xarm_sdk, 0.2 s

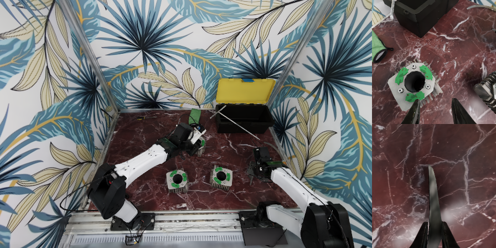R 216 -327 53, 31 -19 -93, -50 -87 1, 18. L 320 -6 190, 45 -60 -66, -80 -61 1, 37. Camera -102 69 880, 62 -2 -78, -2 -100 1
right.set_servo_cartesian([215.9, -327.0, 53.0, 179.3, -21.0, -29.7])
right.set_gripper_position(160)
left.set_servo_cartesian([319.8, -6.3, 190.0, 179.5, -48.9, -52.4])
left.set_gripper_position(337)

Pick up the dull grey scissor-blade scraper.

right.set_servo_cartesian([232.2, -336.9, 47.8, 183.5, -26.1, -43.9])
right.set_gripper_position(100)
left.set_gripper_position(339)
